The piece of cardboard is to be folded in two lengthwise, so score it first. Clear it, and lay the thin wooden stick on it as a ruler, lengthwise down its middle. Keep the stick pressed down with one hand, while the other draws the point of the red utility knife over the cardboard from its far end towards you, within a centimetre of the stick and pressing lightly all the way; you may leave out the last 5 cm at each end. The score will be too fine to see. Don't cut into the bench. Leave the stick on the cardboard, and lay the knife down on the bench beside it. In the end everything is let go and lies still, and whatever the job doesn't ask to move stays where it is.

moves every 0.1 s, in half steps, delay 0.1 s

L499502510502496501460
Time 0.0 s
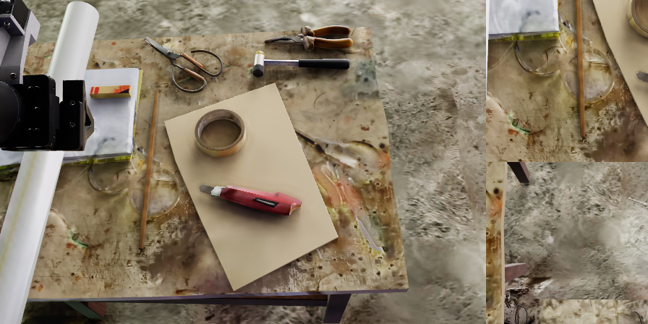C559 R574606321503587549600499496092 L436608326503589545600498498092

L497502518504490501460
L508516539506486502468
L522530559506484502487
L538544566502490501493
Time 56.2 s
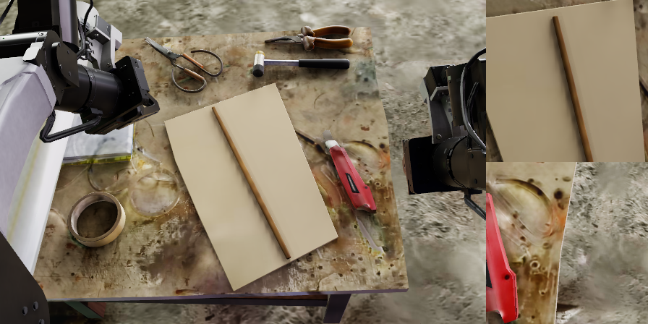C559 R551646333496586552600501506052 L456639356541582541586451512000

R546456483493518496500
R526478486492510498500
R520492487492508498500
R516494488492506498500
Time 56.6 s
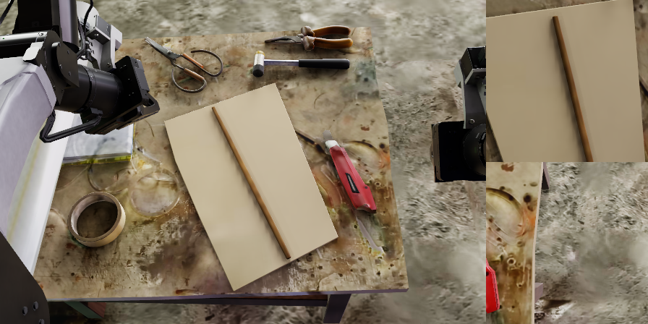C559 R557640331500586551600500499052 L456639356541582541586451512000

R513494491494506498500
R512492493494506498500
R512492493494506498500
R510494494497504497500
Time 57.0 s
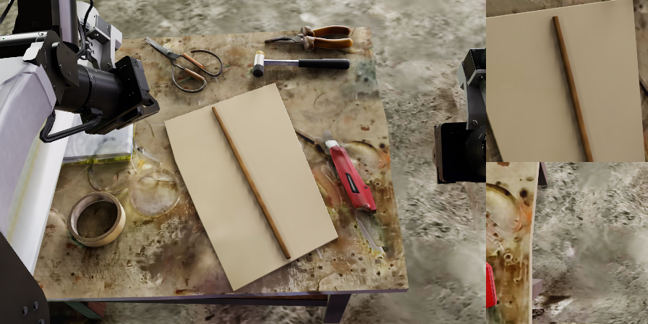C559 R558640331501586550600500499052 L456639356541582541586451512000

R507500496
R505504495
R502504499
hold
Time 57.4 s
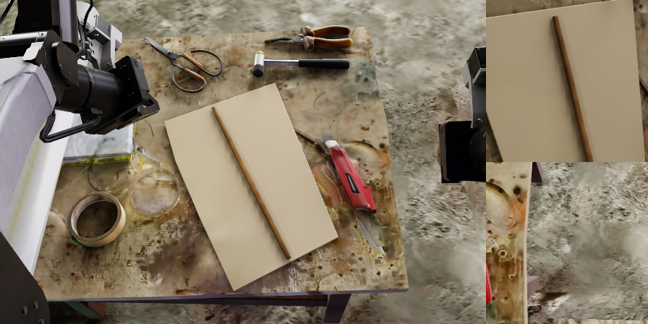C559 R559639330502587549600499497052 L456639356541582541586451512000

hold
hold
L500500500500500500540
L500500500500500500540
L500500500500498500536
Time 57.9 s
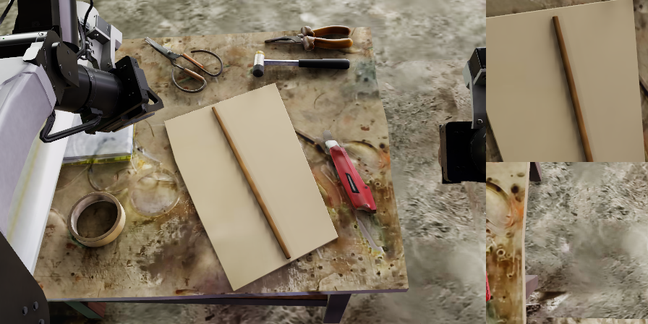C559 R559639330502587549600499497052 L456639356541582541586451512027

L500500500500498500513
L499500502500500500506
L499496502
L499496502
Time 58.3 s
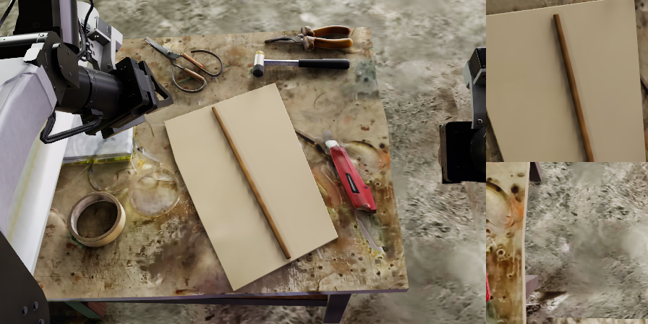C559 R559639330502587549600499497052 L456640356541582540586451512051

L501496502
L499496502
L499496502
L499496502
L499496502
L499496502
L499496502
L499496502
L499496502
L499496502
hold
L499496502
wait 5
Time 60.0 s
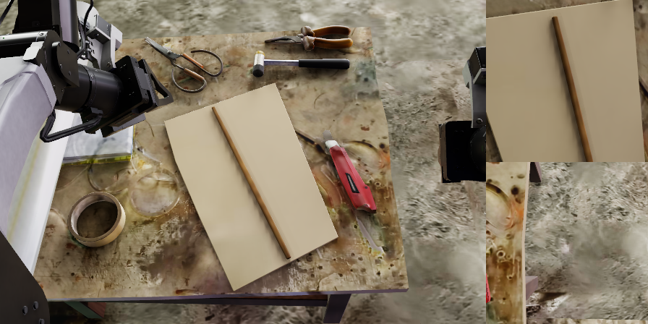C559 R559639330502587549600499497052 L456639356541582541586451511051

hold
hold
hold
hold
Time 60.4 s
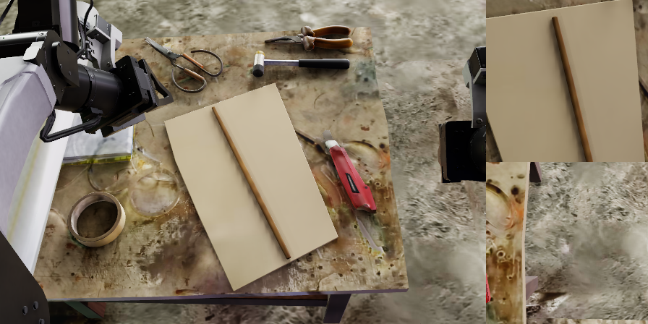C559 R559639330502587549600499497052 L456639356541582541586451511051

hold
hold
hold
hold
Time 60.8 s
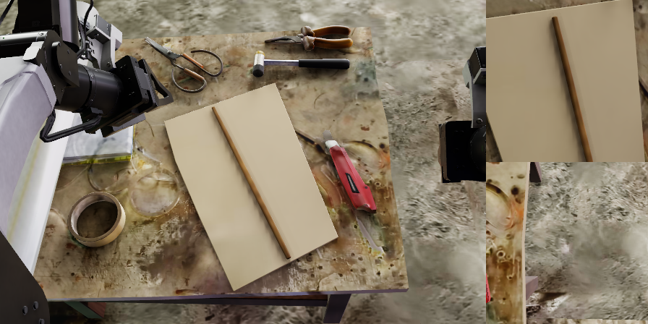C559 R559639330502587549600499497052 L456639356541582541586451511051

hold
hold
hold
hold
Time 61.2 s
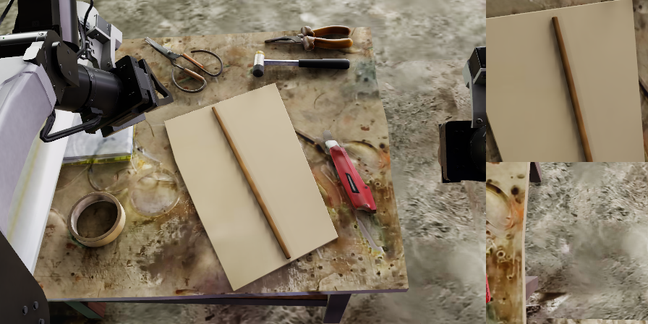C559 R559639330502587549600499497052 L456639356541582541586451511051

done
